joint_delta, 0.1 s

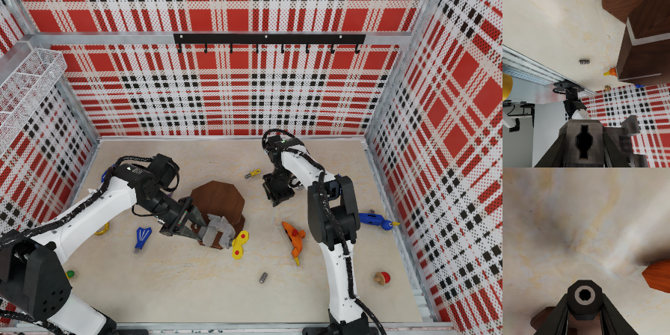R joints 18 130 110 -70 -9 82, 409 -146 54, -5 14 -99, -90 -43 -1, 29. L joints -26 93 77 -67 46 -93, 227 61 185, -22 -69 -68, 91 -39 10, 30. Camera -124 -61 876, 64 -1 -77, -1 -100 1

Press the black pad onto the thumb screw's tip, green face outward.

R554268254748600634471 L500500500500500500470
